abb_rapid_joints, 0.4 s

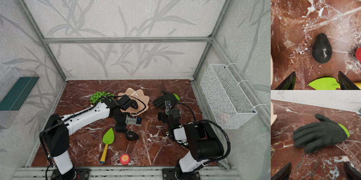R joints 8 92 21 44 8 -5, 380 -272 65, 89 -1 -45, 5 -99 13, 94. L joints -48 104 84 -58 13 49, 233 -4 119, -4 -30 -95, -99 13 0, 72. Camera -123 -59 886, 64 0 -76, 0 -100 -1
T_ROB_R: MoveAbsJ [7.8,91.5,20.9,44.1,8.0,-5.3], vmax, fine, tool0;
T_ROB_R: g_MoveTo 93.6;
T_ROB_L: MoveAbsJ [-47.6,103.9,83.7,-58.1,13.0,49.0], vmax, fine, tool0;
T_ROB_L: g_MoveTo 72.1;

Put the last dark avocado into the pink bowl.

T_ROB_L: MoveAbsJ [-48.0,104.9,82.3,-58.6,12.4,52.7], vmax, fine, tool0;
T_ROB_L: g_MoveTo 72.6;
